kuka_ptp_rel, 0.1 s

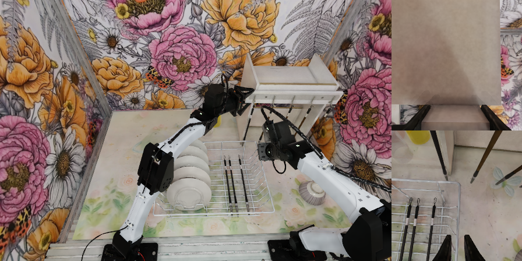R joints 18 74 61 -41 8 12, 333 -223 180, 59 4 -80, 7 -100 0, 17. L joints -38 133 125 8 27 -90, 492 -166 333, 44 -90 -1, 1 -1 100, 59. Camera -137 63 868, 65 -1 -76, -2 -100 -1

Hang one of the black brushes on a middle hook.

R: PTP_REL {A1 2.24, A2 3.28, A3 2.97, A4 -2.78, A5 0.14, A6 2.51}
R: GRIP(16.3)
L: GRIP(46.8)
